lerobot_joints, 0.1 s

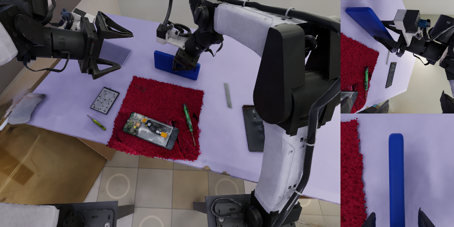R joints 13 127 102 -48 -21 -51, 468 -60 60, 19 42 -89, 92 -38 1, 45. L joints 0 94 74 -37 56 -39, 379 91 212, 31 -82 -48, 18 -45 88, 92. Camera 50 -3 556, 42 -4 -91, -5 -100 2
{"right_j1.pos": 12.9, "right_j2.pos": 127.2, "right_j3.pos": 102.0, "right_j4.pos": -47.9, "right_j5.pos": -21.0, "right_j6.pos": -51.4, "right_grip.pos": 49, "left_j1.pos": -0.1, "left_j2.pos": 94.2, "left_j3.pos": 73.7, "left_j4.pos": -37.4, "left_j5.pos": 55.5, "left_j6.pos": -38.5, "left_grip.pos": 100}

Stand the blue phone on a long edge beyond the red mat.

{"right_j1.pos": 12.3, "right_j2.pos": 125.6, "right_j3.pos": 103.0, "right_j4.pos": -51.0, "right_j5.pos": -21.4, "right_j6.pos": -52.4, "right_grip.pos": 61, "left_j1.pos": -0.1, "left_j2.pos": 94.2, "left_j3.pos": 73.7, "left_j4.pos": -37.4, "left_j5.pos": 55.5, "left_j6.pos": -38.5, "left_grip.pos": 100}
